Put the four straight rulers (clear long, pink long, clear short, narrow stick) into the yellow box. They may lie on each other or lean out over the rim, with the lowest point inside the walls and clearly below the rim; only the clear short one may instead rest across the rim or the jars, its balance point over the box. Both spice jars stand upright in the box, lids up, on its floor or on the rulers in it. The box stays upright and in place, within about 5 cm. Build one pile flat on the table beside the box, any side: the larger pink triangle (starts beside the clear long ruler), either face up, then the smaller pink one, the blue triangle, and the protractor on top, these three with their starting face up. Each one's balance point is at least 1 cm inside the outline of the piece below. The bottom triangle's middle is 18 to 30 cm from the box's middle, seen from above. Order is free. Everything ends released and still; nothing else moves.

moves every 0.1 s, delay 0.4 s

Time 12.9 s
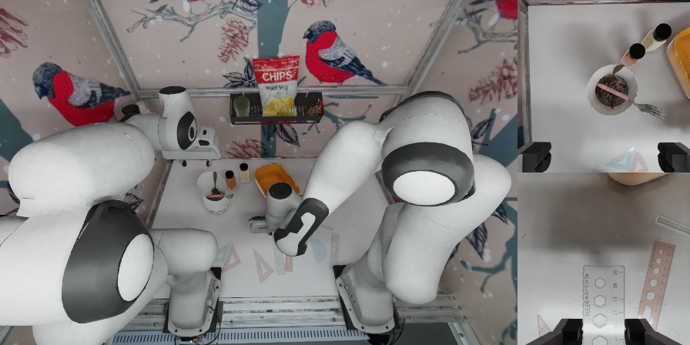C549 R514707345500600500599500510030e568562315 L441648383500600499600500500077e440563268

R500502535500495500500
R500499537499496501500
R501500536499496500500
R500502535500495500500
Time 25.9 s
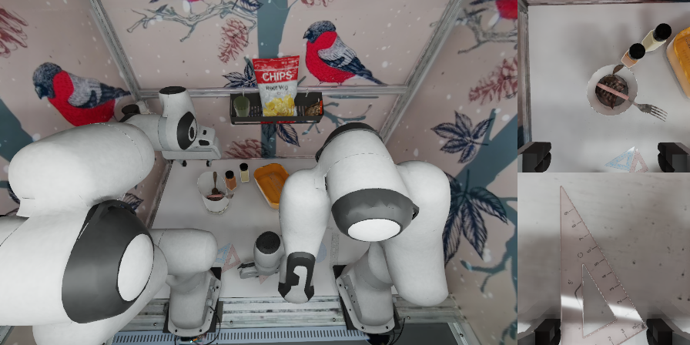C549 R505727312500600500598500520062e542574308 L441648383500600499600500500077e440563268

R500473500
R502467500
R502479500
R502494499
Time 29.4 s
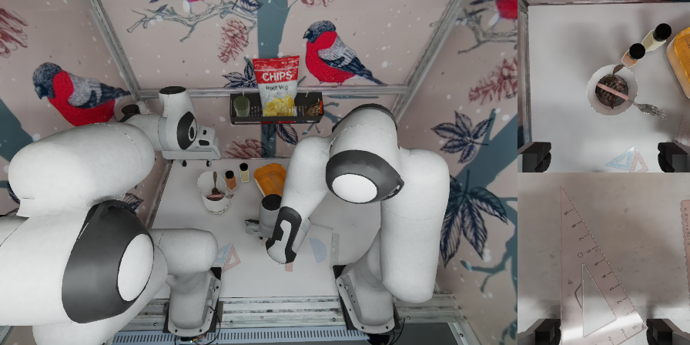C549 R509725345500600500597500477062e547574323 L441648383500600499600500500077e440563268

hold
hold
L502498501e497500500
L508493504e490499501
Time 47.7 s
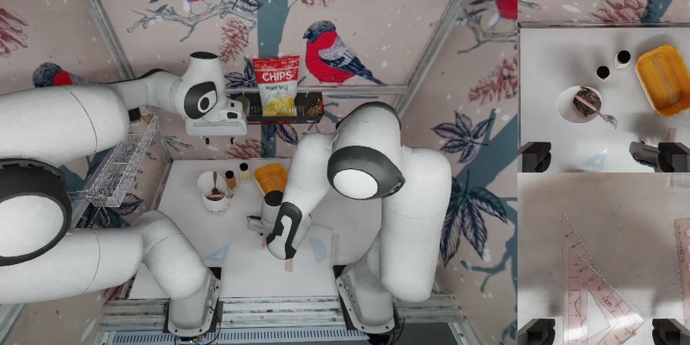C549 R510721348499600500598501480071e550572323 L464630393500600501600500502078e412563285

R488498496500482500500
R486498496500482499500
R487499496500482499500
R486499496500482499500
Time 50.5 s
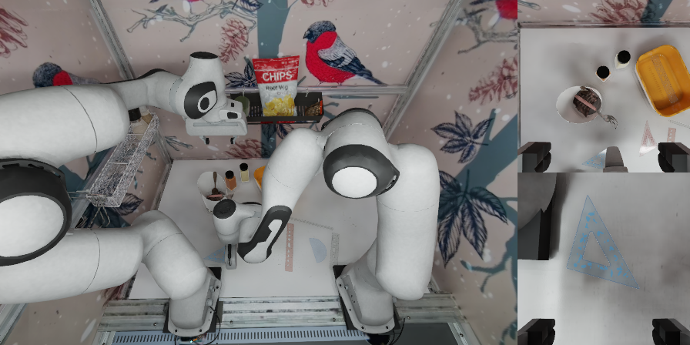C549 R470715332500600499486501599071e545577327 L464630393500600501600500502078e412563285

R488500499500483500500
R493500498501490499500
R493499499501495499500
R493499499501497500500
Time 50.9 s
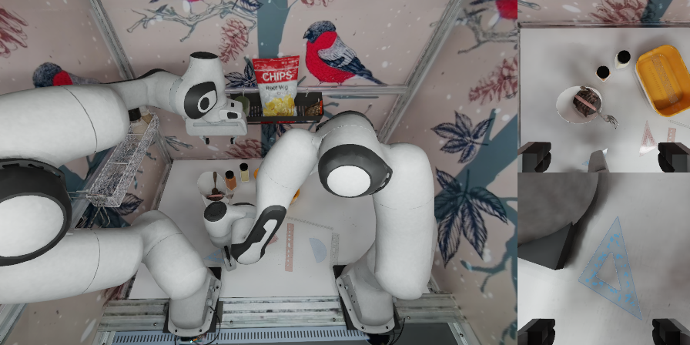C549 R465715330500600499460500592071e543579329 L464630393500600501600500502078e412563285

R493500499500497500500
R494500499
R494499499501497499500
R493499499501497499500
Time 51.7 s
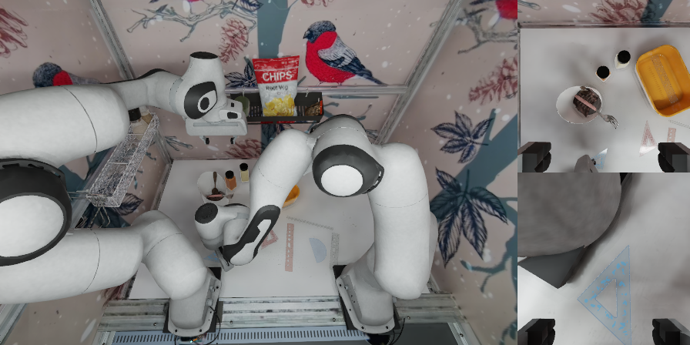C549 R459714327500600499447500585071e541581330 L464630393500600501600500502078e412563285

hold
hold
hold
hold
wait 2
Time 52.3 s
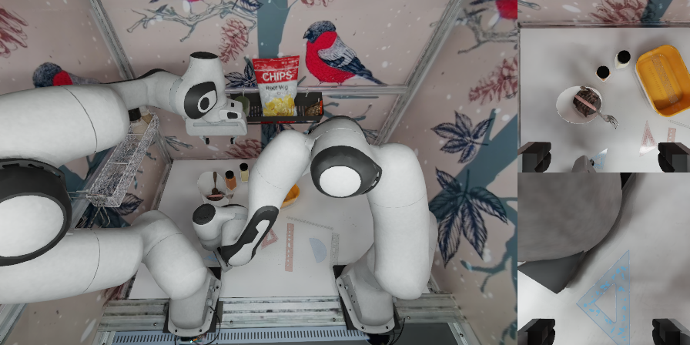C549 R458715327500600499446501584071e540582330 L464630393500600501600500502078e412563285

R500510499
R501518499
R500522498500499500500
R499512500
R499507501
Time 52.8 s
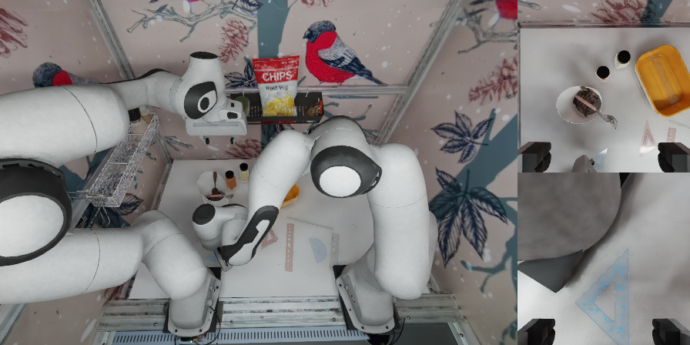C549 R458715328500600500446500584071e539583330 L464630393500600501600500502078e412563285

R499507500
R500511499
R499510500
R499506500
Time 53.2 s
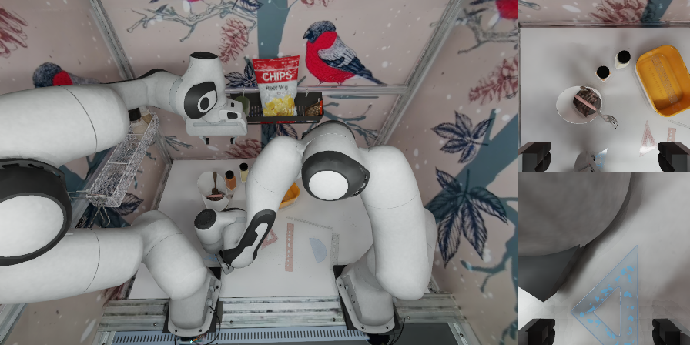C549 R458721327501600500446500584071e536586331 L464630393500600501600500502078e412563285

R499505500
R499506499
R499506500
R499504500
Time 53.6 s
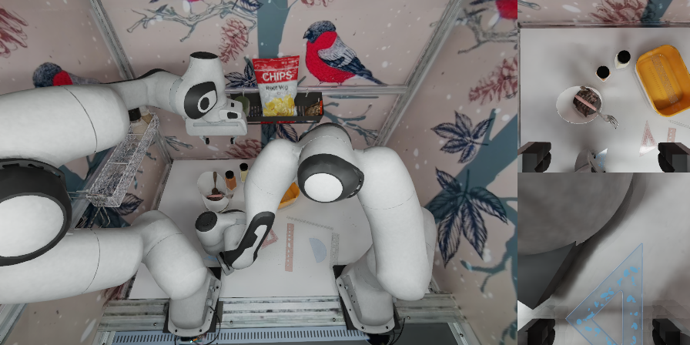C549 R459725327501600500446500584071e535588331 L464630393500600501600500502078e412563285

R499502500
R500503500
R500503500
R499502500
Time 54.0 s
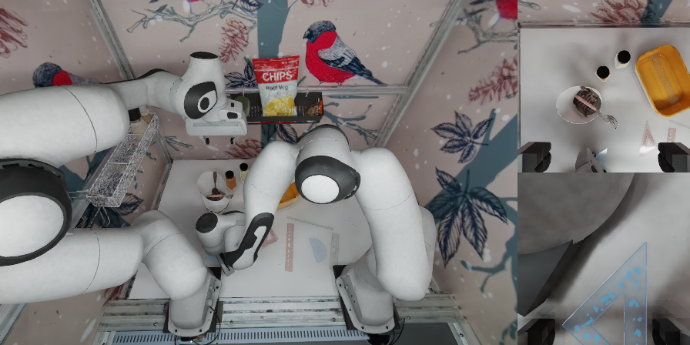C549 R459726327501600500446500584071e534589331 L464630393500600501600500502078e412563285

hold
hold
hold
hold
hold
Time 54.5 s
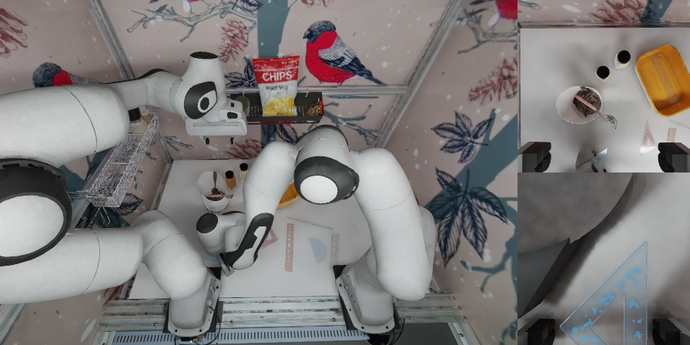C549 R458727327501600500446500584071e534589331 L464630393500600501600500502078e412563285

hold
R500500500500500500495
R500500500500500500495
R500500500500500500495
R500500501500500500495
R500500500500500500495
R500500500500500500495
R500493500500500500508
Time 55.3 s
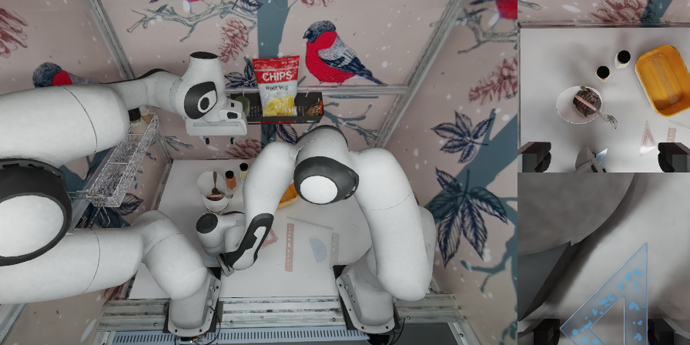C549 R458727327500600500446500584064e534589331 L464630393500600501600500502078e412563285

R501485500
R501473500
R503467499
R502479499
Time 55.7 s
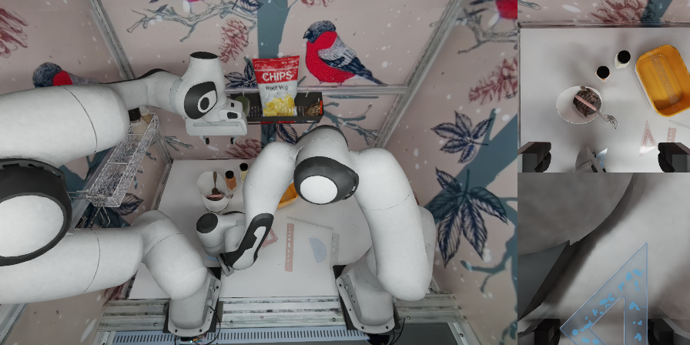C549 R458727327500600500446500584063e535588331 L464630393500600501600500502078e412563285

R503494499
R502504499
hold
hold
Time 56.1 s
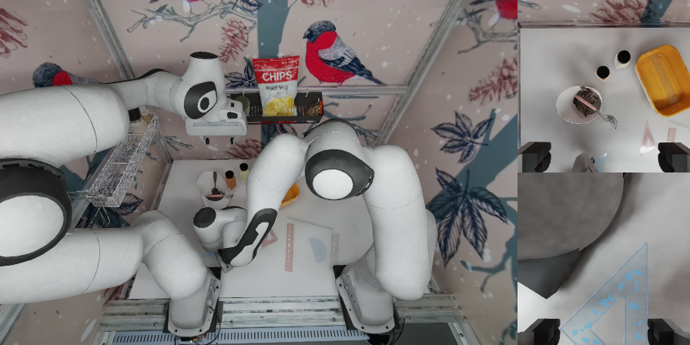C549 R458716328500600501446499584063e538584330 L464630393500600501600500502078e412563285

hold
hold
hold
R513499503500496500500
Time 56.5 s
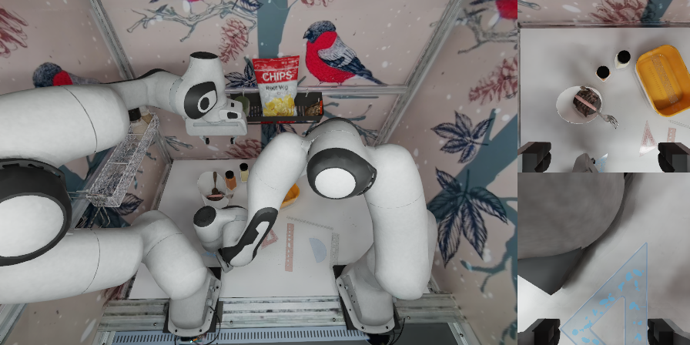C549 R458717328500600500446500584063e539583330 L464630393500600501600500502078e412563285

R525499508500493500500
R533499512500493501500
R531500512500493501500
R529500509500492501500
R529499509500492501500
R530499510500492501500
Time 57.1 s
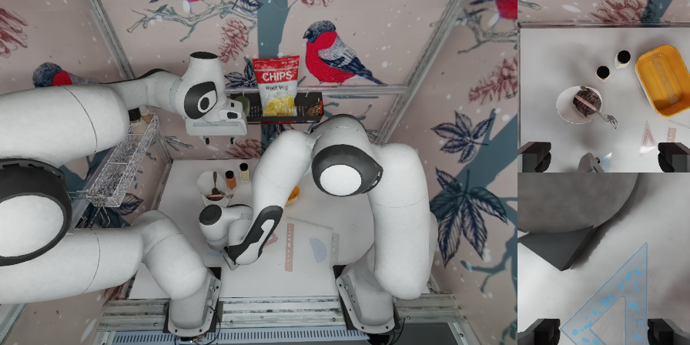C549 R467717330501600500439500580063e543580331 L464630393500600501600500502078e412563285

R530500511499492500500
R529500510499492500500
R529499510500493501500
R529499510500493501500
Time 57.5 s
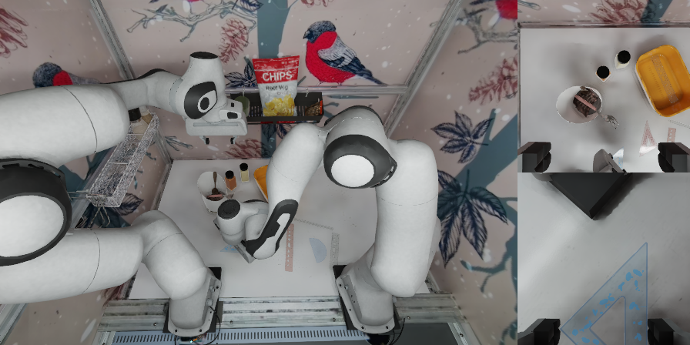C549 R479717335500600500430500572063e549576332 L464630393500600501600500502078e412563285

R530500510500492501500
R529500511500492500500
R530500510500492501500
R529501510500492501500
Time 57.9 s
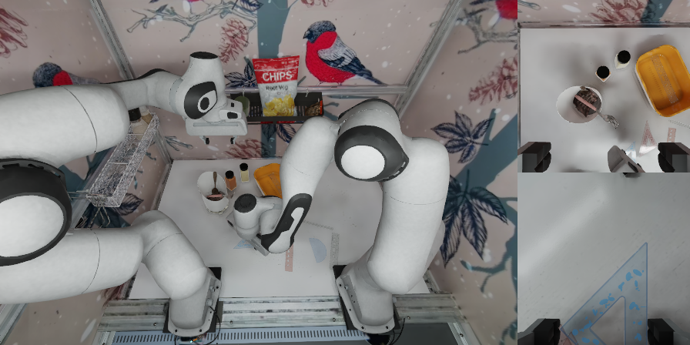C549 R492717339500600500423501564063e555573334 L464630393500600501600500502078e412563285

R525502510500493501500
R517502507500496500500
R510506503500497500500
R508509502
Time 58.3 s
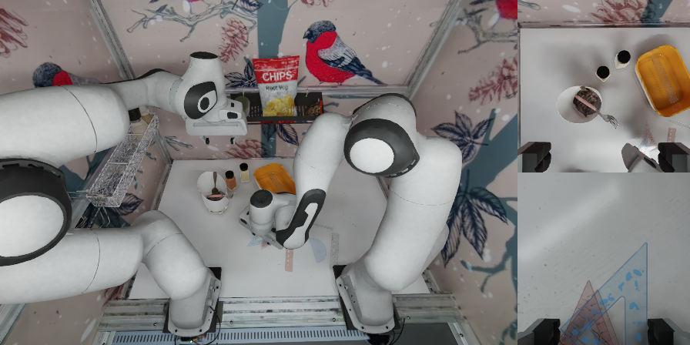C549 R504717343500600500416501554063e560571334 L464630393500600501600500502078e412563285

R508512503500498501500
R506510503
R503507502501499501500
R501504501
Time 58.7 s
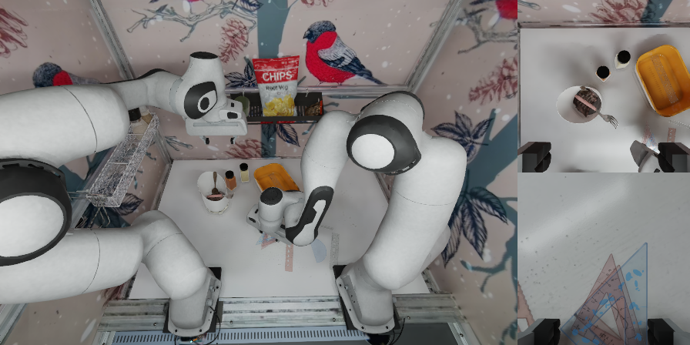C549 R510719345501600500413501550063e561570336 L464630393500600501600500502078e412563285

R499505500
R499507500
R499509500
R499508500
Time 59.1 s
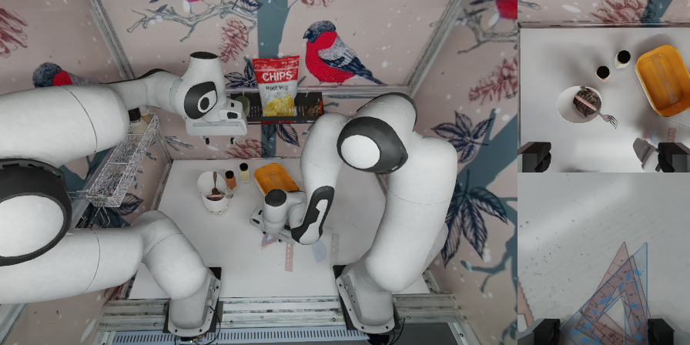C549 R512722346500600500412500548063e559573337 L464630393500600501600500502078e412563285

R499504501
hold
hold
hold
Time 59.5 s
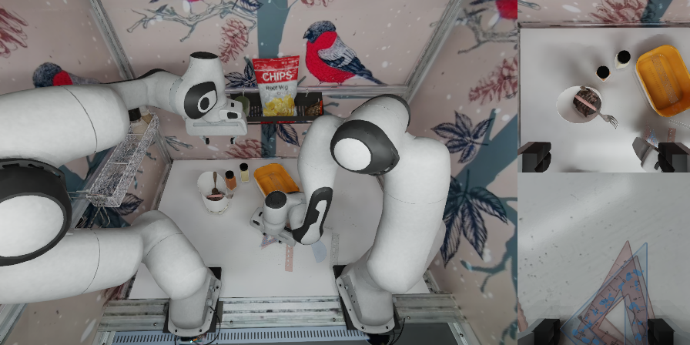C549 R512725346500600500412500548063e557574338 L464630393500600501600500502078e412563285

hold
hold
R499500500500500500514
R500500500500500500511
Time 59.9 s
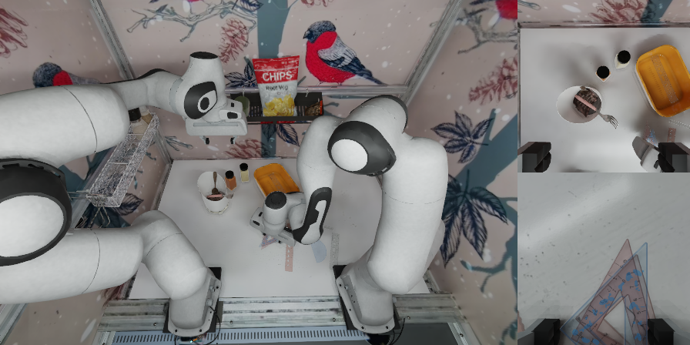C549 R512725346500600500412500548063e556574338 L464630393500600501600500502078e412563285

R500500500500500500507
hold
hold
hold
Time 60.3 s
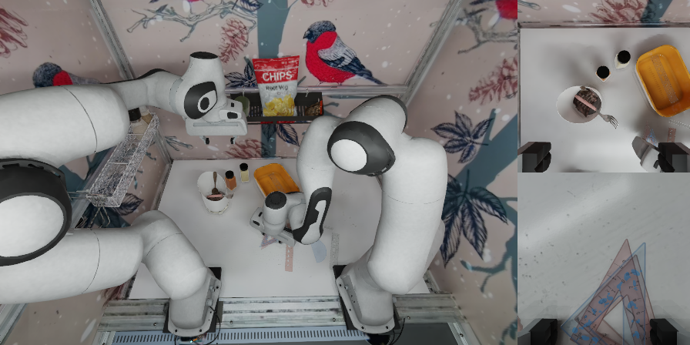C549 R512725347500600500412500548076e556575338 L464630393500600501600500502078e412563285

hold
hold
R500493500
R500486500
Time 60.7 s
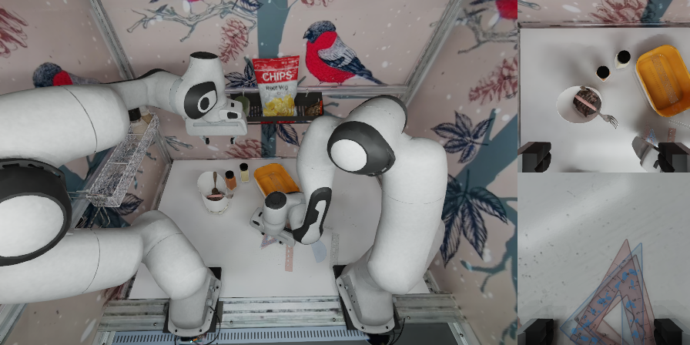C549 R512725346500600500412500548073e557574338 L464630393500600501600500502078e412563285

R503467511
R507454521
R511450534
R512457536
R509461536
R509460538
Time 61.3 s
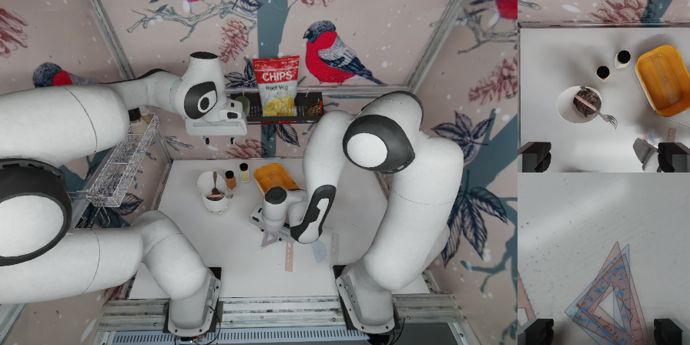C549 R512714351499600501412499548073e565568333 L464630393500600501600500502078e412563285

R505475521
R501493504
R500505495
R501502500
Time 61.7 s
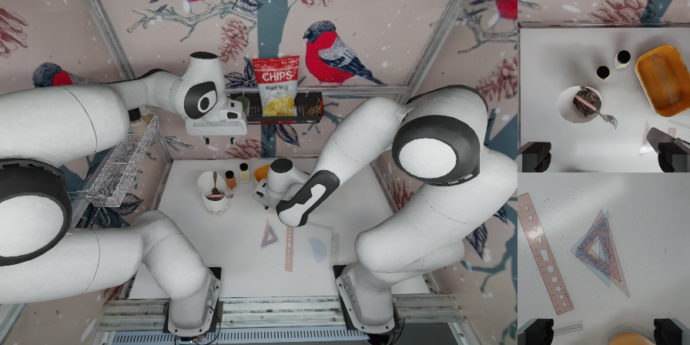C549 R517696367500600501412499548073e576561321 L464630393500600501600500502078e412563285

hold
hold
hold
R505499506e501500500
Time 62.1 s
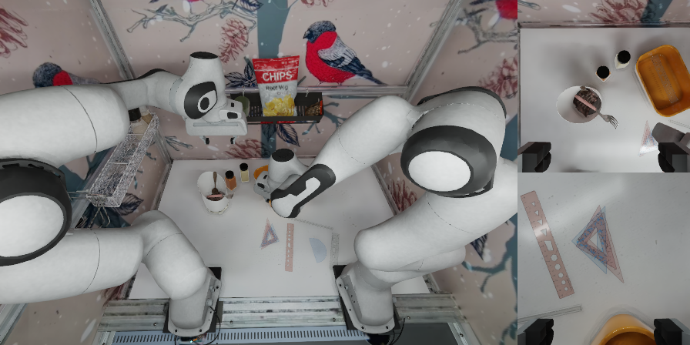C549 R517694368500600500412499548073e577559316 L464630393500600501600500502078e412563285

R516496523500502500500e504500503
R534492546499504500500e508500508
R553488565499506500500e513500512
R572486573499507500500e516500513
R589484572500507500500e519500512
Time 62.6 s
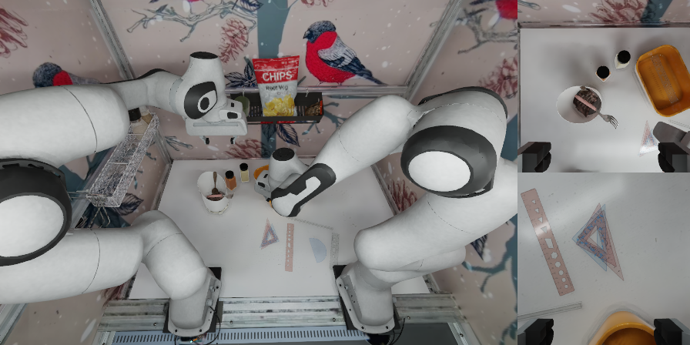C549 R519694372500600501413500549073e578559317 L464630393500600501600500502078e412563285

R605483564499508500500e522500510
R615482552499508500500e523500507
R617482536499507500500e522500504
R610483521500506501500e521500502
